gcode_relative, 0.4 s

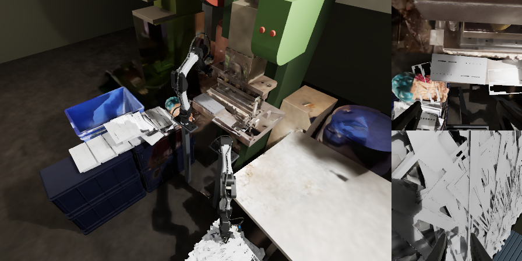R -322 -532 -377, -32 -45 -83, -56 -62 55, 30. L 276 248 318, 47 0 -88, 1 -100 1, 93. Camera -800 -731 1170, 49 50 -71, 71 -70 0

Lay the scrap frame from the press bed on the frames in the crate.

T1 G91 G1 X-1.1 Y-0.5 Z0.8 A0.0 B0.0 C0.0 S30.3
